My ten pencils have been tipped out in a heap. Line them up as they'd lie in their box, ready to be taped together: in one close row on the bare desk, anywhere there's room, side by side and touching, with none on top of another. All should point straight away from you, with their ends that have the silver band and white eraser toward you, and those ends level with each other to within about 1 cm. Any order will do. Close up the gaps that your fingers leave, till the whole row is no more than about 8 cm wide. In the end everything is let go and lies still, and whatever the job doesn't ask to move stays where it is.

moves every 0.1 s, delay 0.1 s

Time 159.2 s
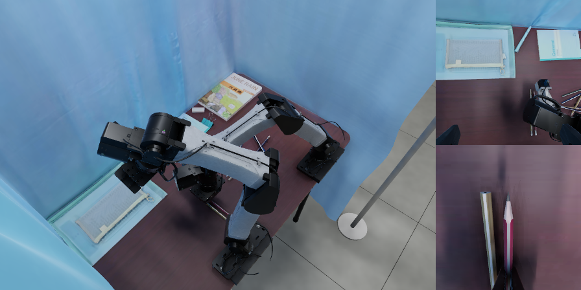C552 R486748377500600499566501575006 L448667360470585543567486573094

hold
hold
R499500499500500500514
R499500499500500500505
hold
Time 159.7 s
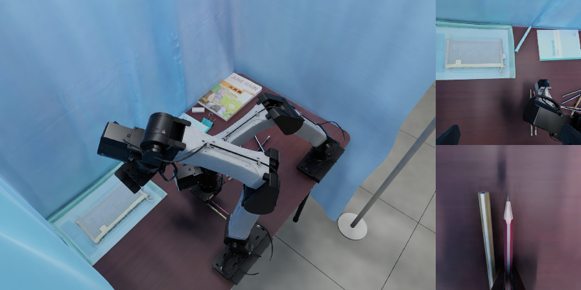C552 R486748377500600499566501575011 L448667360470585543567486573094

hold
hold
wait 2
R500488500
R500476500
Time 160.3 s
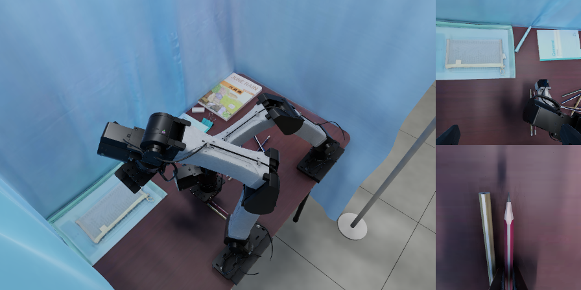C552 R486748377500600499566501575011 L448667360470585543567486573094

R500463500
R501454501
R508454507500502500500
R515456513500503499500
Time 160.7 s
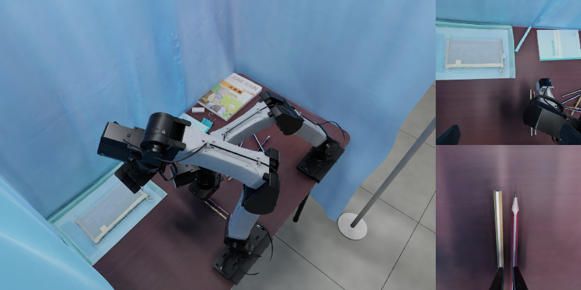C552 R484742377500600499566501575011 L448667360470585543567486573094

R525458526499506499521
R530458537498509500521
R541464550497513500512
R545469555496515500500
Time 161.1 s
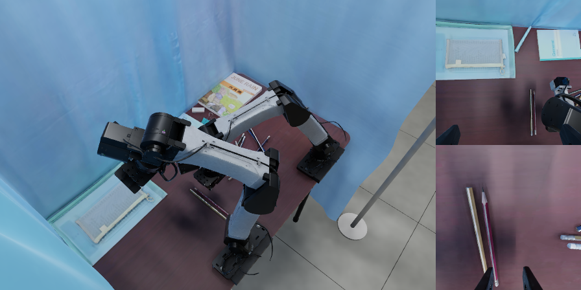C552 R491733385503600499570498571031 L448667360470585543567486573094

R549476560495517500500
R547480560495518502500
R547486561495517503500
R547489561495516504500
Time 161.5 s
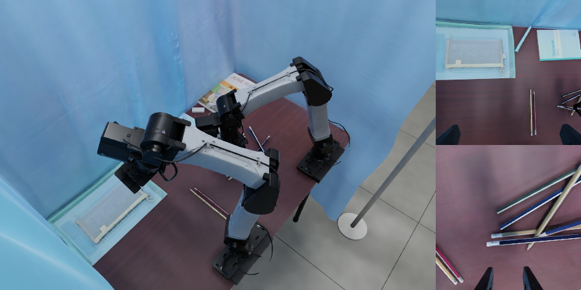C552 R508728407507600496583496555031 L448667360470585543567486573094

R545494558495514504500
R543497555496513504500
R537502547496510504500
R532505540497508504500
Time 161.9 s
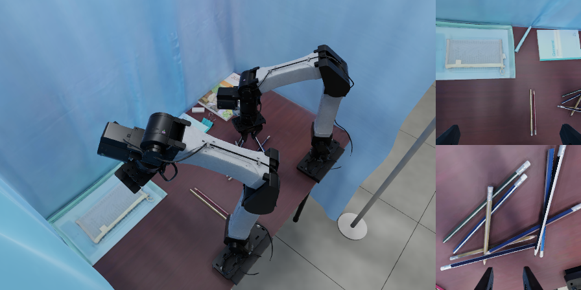C552 R524728429506599491593497536031 L448667360470585543567486573094

R522509528497504504500
R515511519498501504500
R506506508499499505500
R500501501500498505500
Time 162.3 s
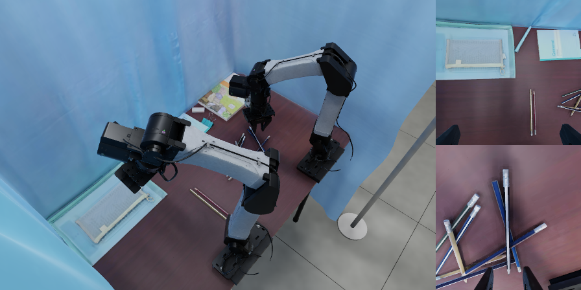C552 R532732440507599488596497528031 L448667360470585543567486573094

R497497499500498505500
R498496498500498504500
R499496497500499504500
R500496497500499504500
